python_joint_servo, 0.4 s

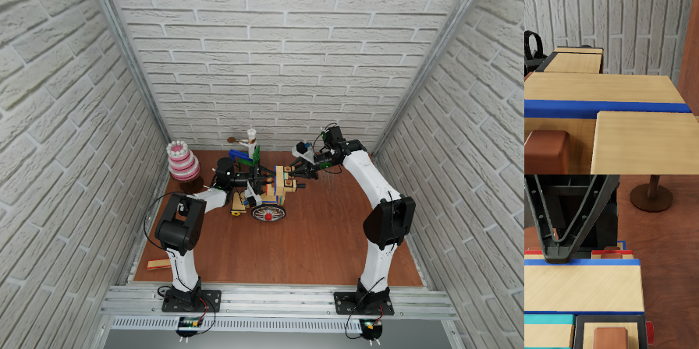R joints 15 115 114 -63 -58 -61, 402 -49 258, 0 88 -48, 100 0 0, 31. L joints -17 109 63 48 74 89, 374 24 228, -1 -100 1, 0 -1 -100, 78. Camera -115 67 889, 62 0 -79, 1 -100 1
right.servo_j([0.265, 2.007, 1.998, -1.098, -1.011, -1.061])
right.gripper.move(0.031)
left.servo_j([-0.295, 1.898, 1.092, 0.838, 1.288, 1.547])
left.gripper.move(0.078)

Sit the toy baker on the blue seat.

right.servo_j([0.262, 2.004, 2.017, -1.119, -0.989, -1.046])
right.gripper.move(0.000)
left.servo_j([-0.109, 1.797, 1.010, 0.925, 1.425, 1.379])
